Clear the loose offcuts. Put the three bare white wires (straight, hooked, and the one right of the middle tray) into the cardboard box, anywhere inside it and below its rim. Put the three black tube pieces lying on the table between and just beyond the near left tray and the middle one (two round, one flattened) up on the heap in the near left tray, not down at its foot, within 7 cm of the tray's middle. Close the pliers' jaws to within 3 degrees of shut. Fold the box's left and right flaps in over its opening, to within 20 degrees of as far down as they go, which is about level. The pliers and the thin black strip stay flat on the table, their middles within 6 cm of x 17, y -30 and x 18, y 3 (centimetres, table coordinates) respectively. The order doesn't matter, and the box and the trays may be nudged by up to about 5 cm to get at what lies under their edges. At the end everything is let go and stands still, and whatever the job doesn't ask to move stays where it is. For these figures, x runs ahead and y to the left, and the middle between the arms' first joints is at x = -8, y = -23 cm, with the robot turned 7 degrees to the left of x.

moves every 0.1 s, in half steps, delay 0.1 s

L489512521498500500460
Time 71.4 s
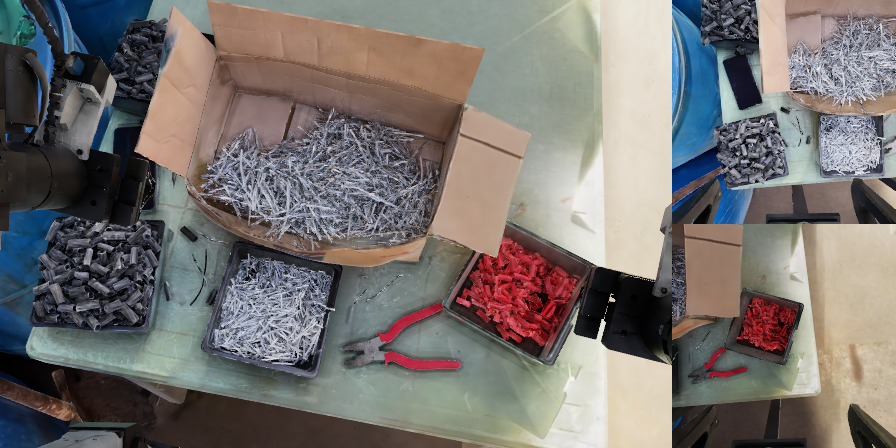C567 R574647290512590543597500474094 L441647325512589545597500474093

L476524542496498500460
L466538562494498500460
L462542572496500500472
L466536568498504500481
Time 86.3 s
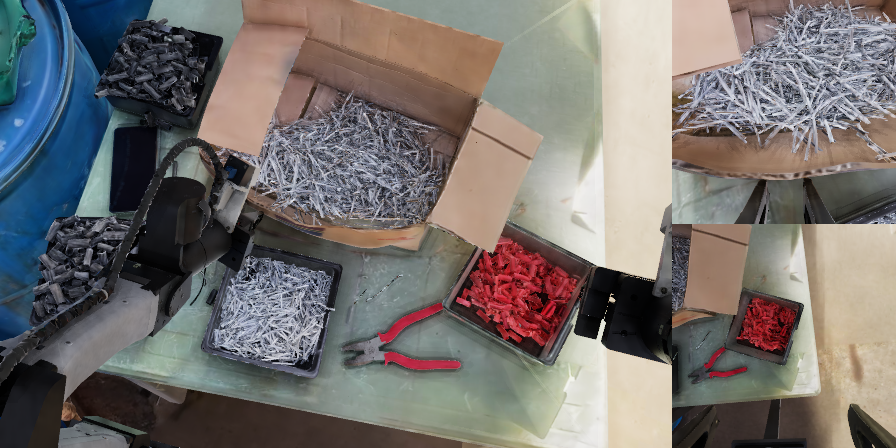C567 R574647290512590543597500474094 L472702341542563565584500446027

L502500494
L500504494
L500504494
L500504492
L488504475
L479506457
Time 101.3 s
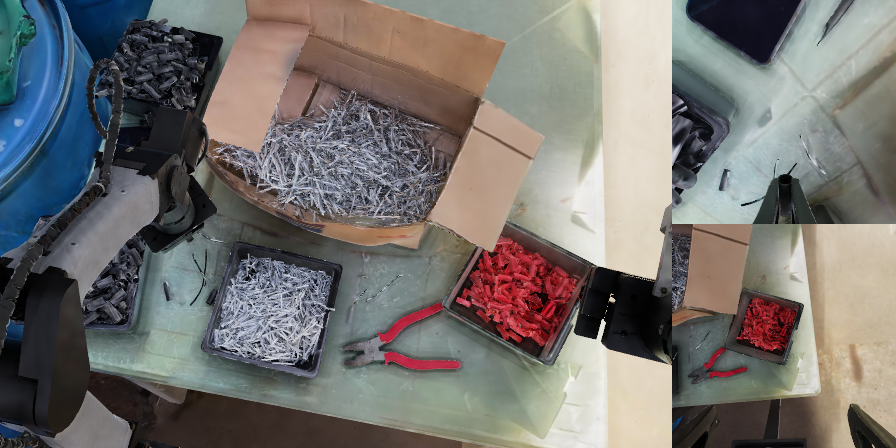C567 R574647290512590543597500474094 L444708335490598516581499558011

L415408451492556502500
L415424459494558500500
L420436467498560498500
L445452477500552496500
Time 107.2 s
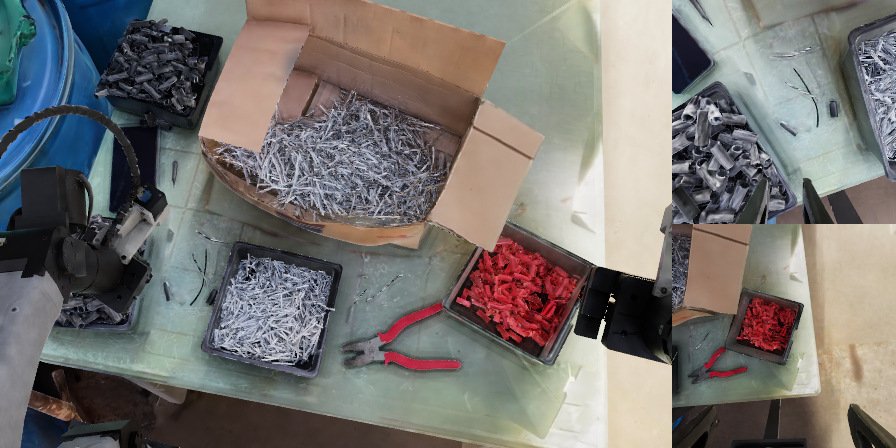C567 R574647290512590543597500474094 L438697314517595526582501443026

L556544497513534487500
L558550492513534487500
L542532497509524489500
L536526502511522489500
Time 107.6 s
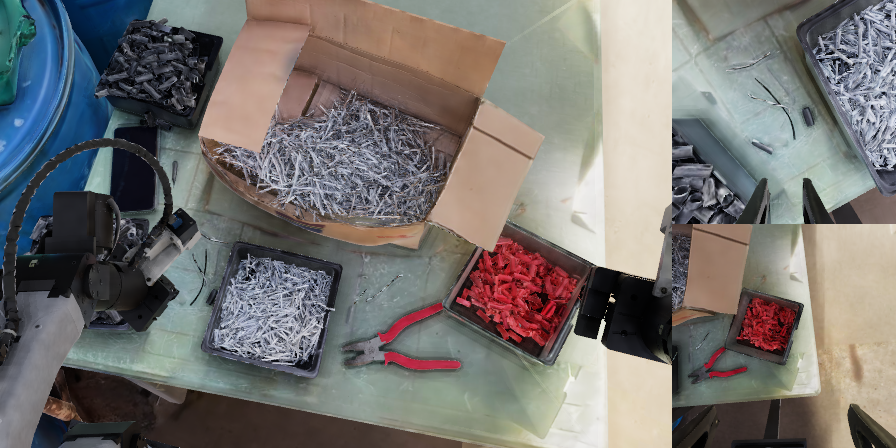C567 R574647290512590543597500474094 L445704311525593526572500431026

L530524502511520489500
L530532496509522489500
L530530494507520490500
L528526496505518490500
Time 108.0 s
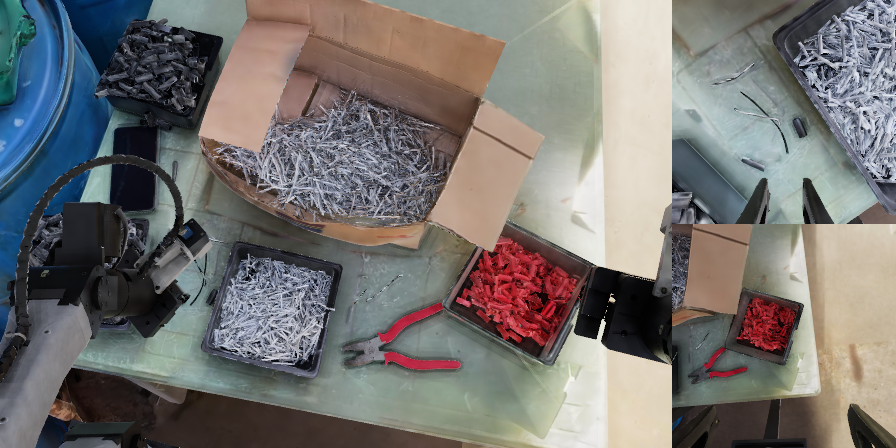C567 R574647290512590543597500474094 L448707311531591529567501426026

L524520497504514492500
L520522495502514492500
L519526491502514492500
L519530489501514490500
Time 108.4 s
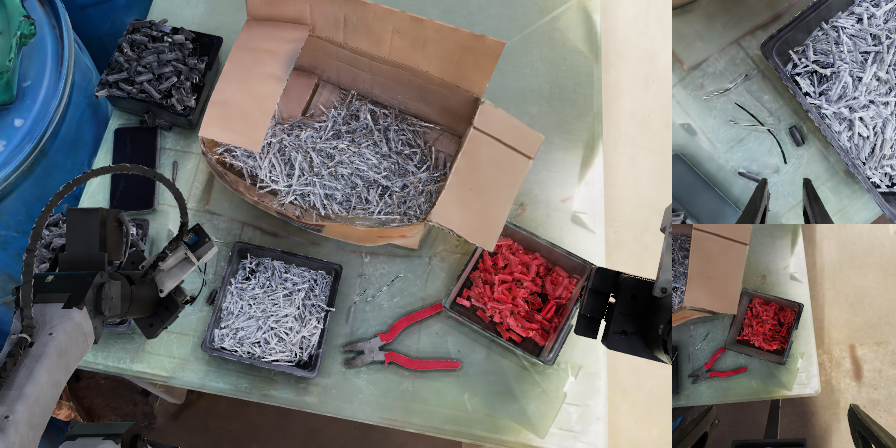C567 R574647290512590543597500474094 L449709311534589530563502422026

L519530489499512490500
L515522491500510492500
L512516495500508494500
L510512493498506494500
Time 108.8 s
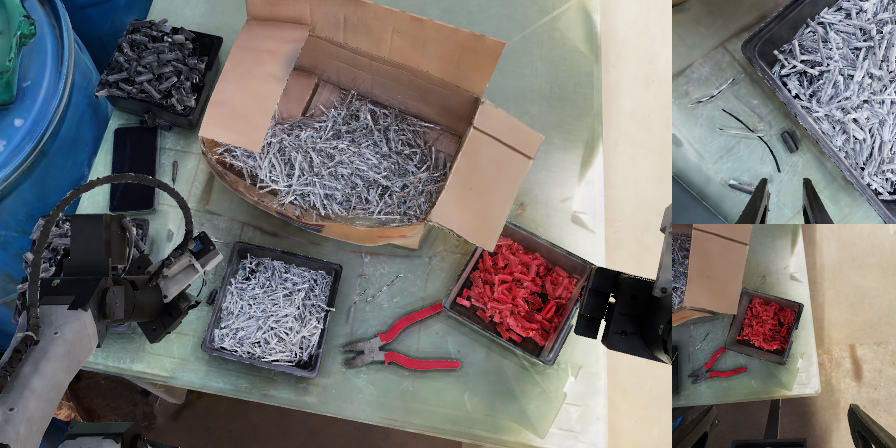C567 R574647290512590543597500474094 L451711311538588530559502420026

L509514491498504494500
L507514490496502494500
L507514490496502496500
L506512492
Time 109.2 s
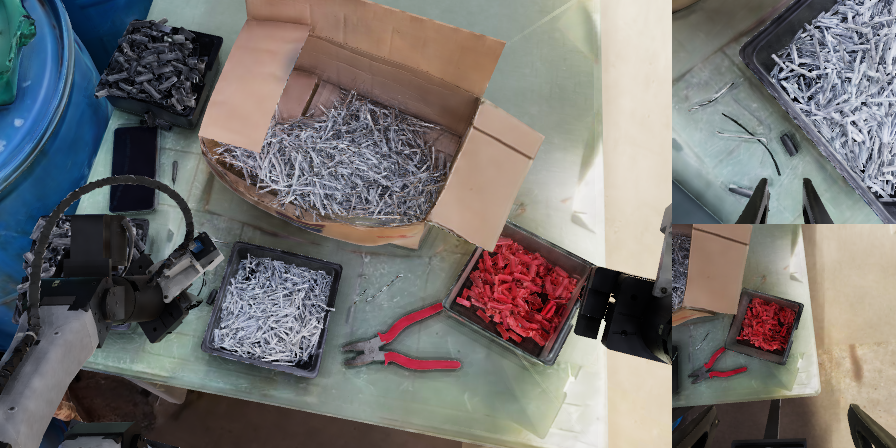C567 R574647290512590543597500474094 L451711311539587530558501419026

L504508496
L504504498
hold
hold
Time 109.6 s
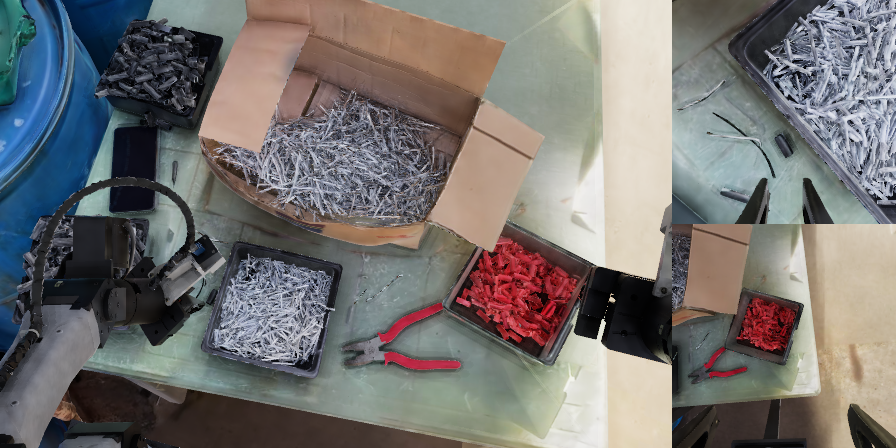C567 R574647290512590543597500474094 L452713310540587528558500419026

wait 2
L504510502
L508520506
L513530509
L515532513
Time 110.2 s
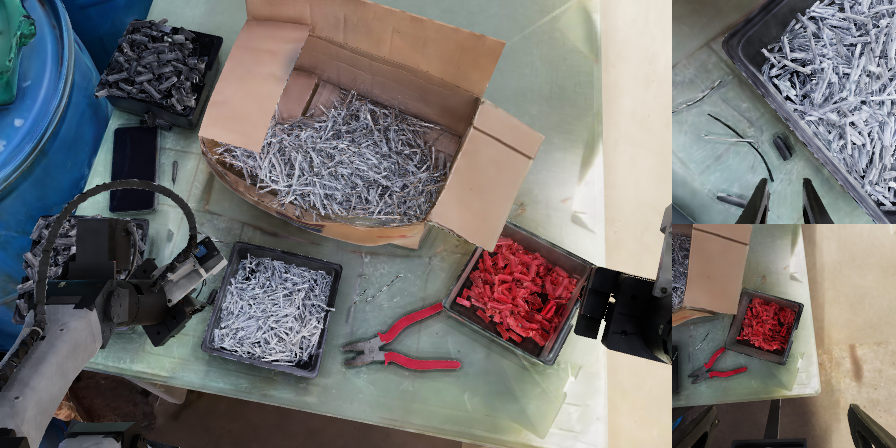C567 R574647290512590543597500474094 L453715310540587527557499418026

L511528517
L507520520
L503516518
L501514516
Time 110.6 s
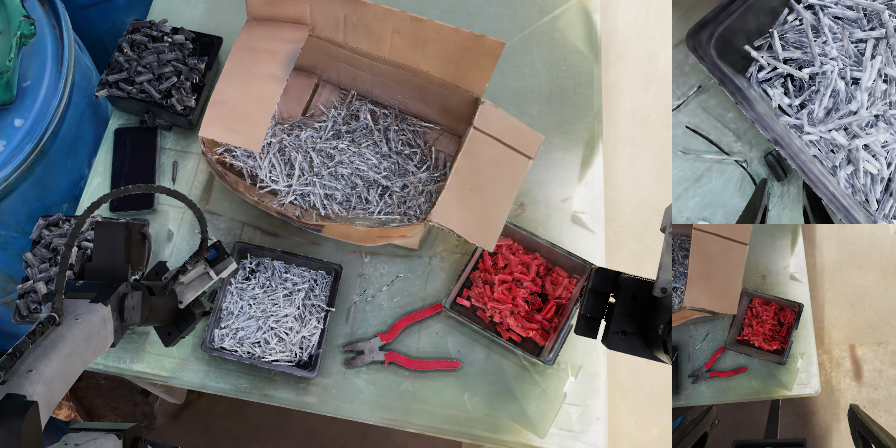C567 R574647290512590543597500474094 L455719311541587526557498418026

L501514510
L500516508
L498516504
L498518502
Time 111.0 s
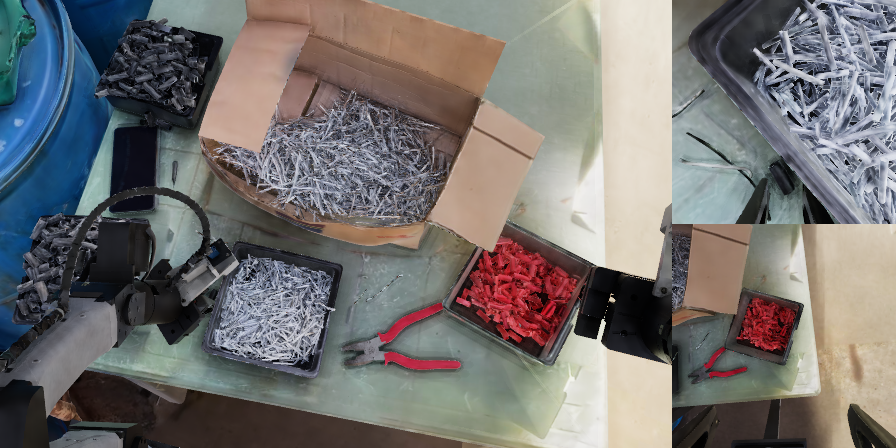C567 R574647290512590543597500474094 L455721312541587528558499418026

L498512500
L498508500
L498508496
L498508496
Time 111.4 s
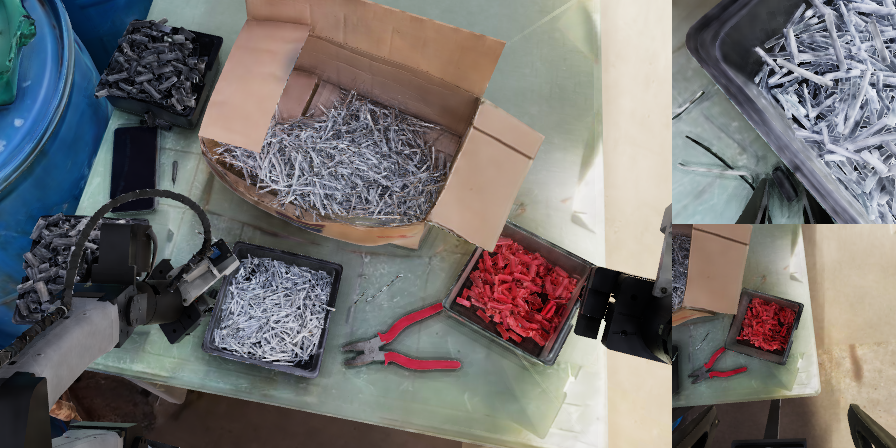C567 R574647290512590543597500474094 L455722313541586529557500418026

L498508496
L498508496
L498508494
L498508494
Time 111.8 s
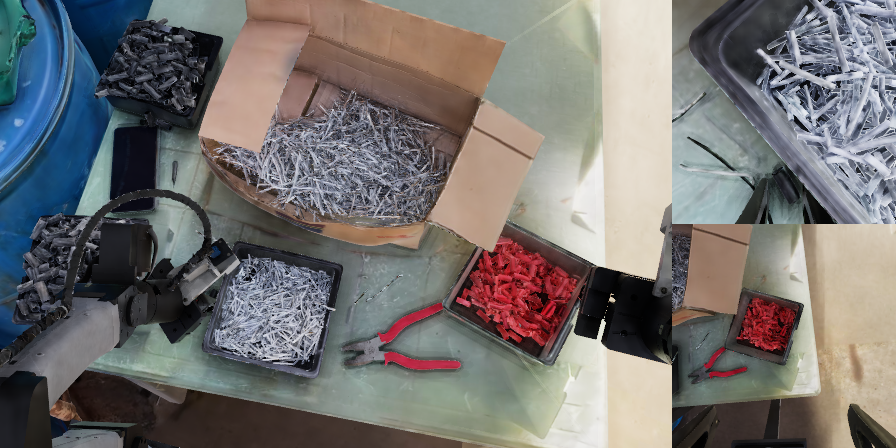C567 R574647290512590543597500474094 L455722313541586530558501418026

L498508492
L498508492
L498508492
L496506492494500502495
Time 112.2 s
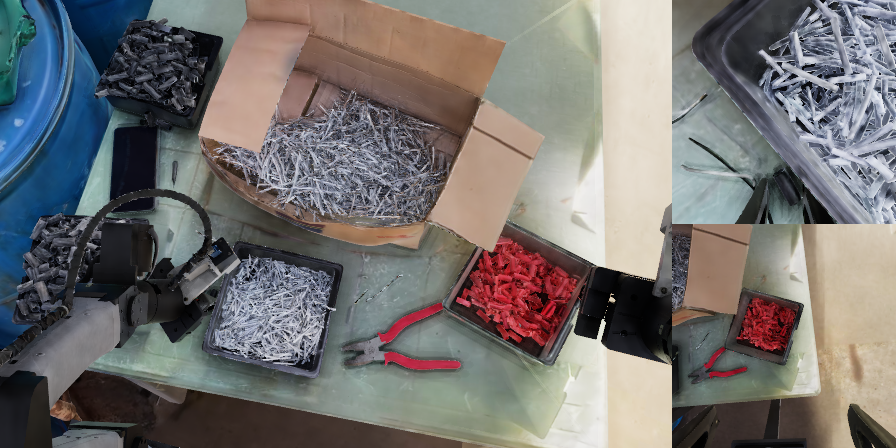C567 R574647290512590543597500474094 L455722313541586530558501419026

L496504492494500502495
L495504490494500502495
L496502492496500502495
L496502492496500502495
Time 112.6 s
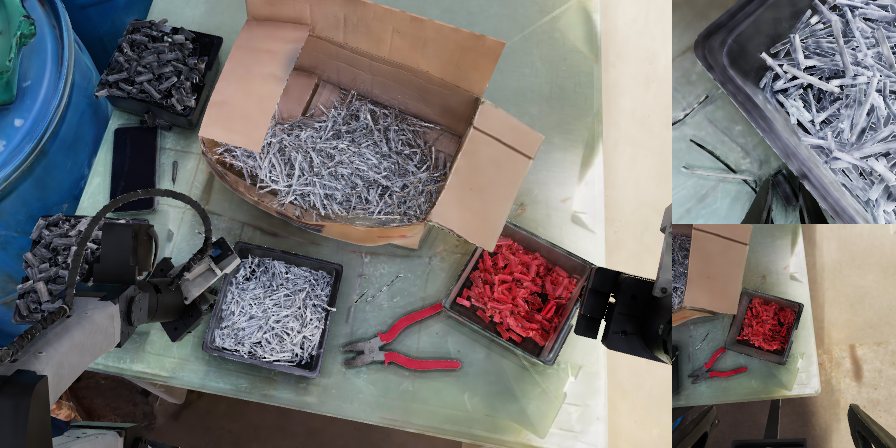C567 R574647290512590543597500474094 L456722314541586530558501419020

L496502492496500502495
L496502492496500502495
L496502492496500502495
L496502492496500502495
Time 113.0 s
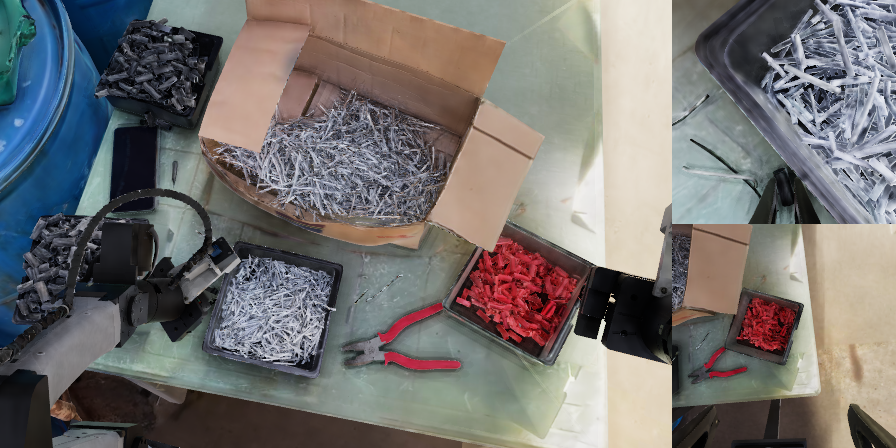C567 R574647290512590543597500474094 L455722314541586530558501419014

L498502492496500502495
L498502492496500500495
L498502492496500500495
L498502492496500500495
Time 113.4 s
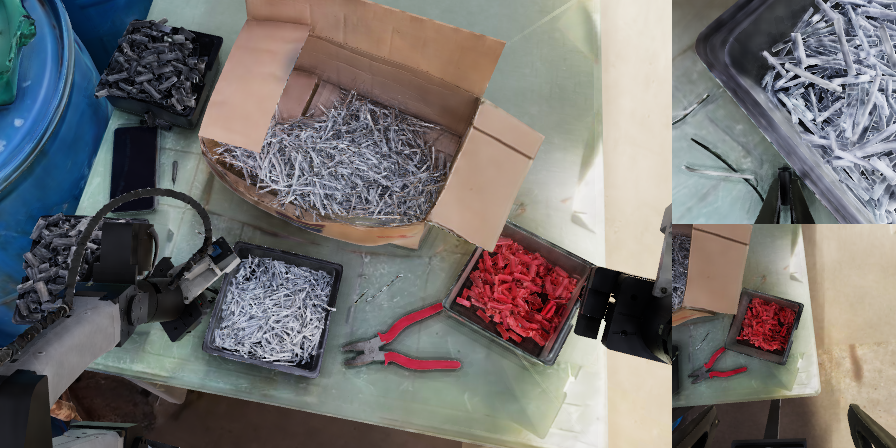C567 R574647290512590543597500474094 L455722314541586530558501419009

L500502492496500500495
L494484494492496508509
L488466497491492515500
L470436504487480523500
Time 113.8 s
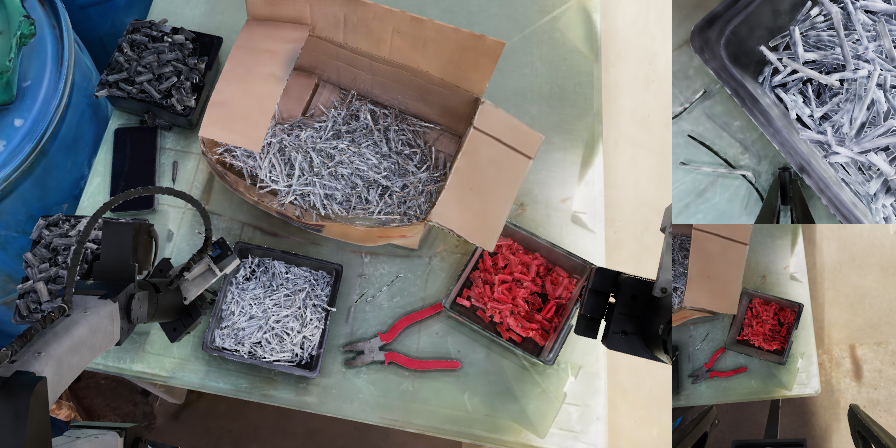C567 R574647290512590543597500474094 L455722312539588527558499419010

L459406523492472527500
L434380536499462522500
L414374535499456518500
L393384523501452510500
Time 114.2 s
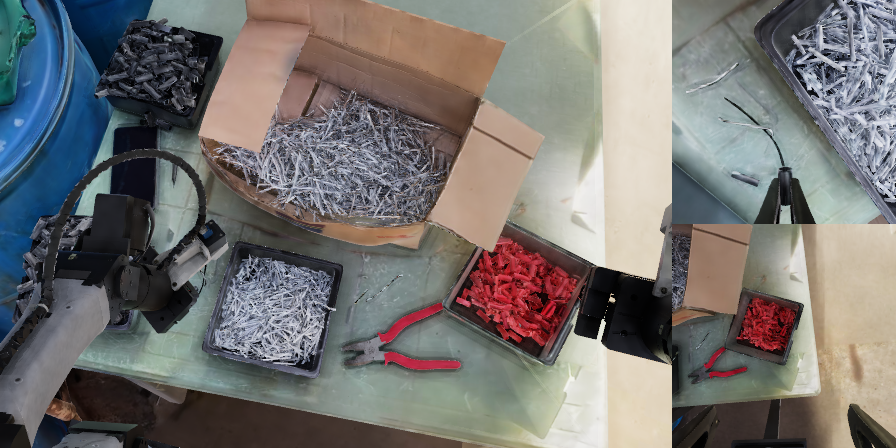C567 R574647290512590543597500474094 L448709312524594522567500426010

L383394517500450504500
L391422515502456500500
L405442518506464500500
L421460525508472502500
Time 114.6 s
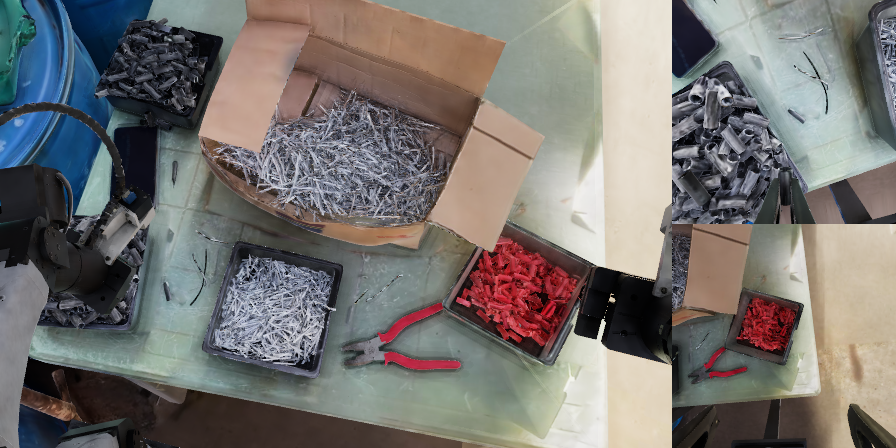C567 R574647290512590543597500474094 L429696313515596522585499448010

L448472529510482501500
L454484537512484503500
L456494541514484505500
L455500543514482505500
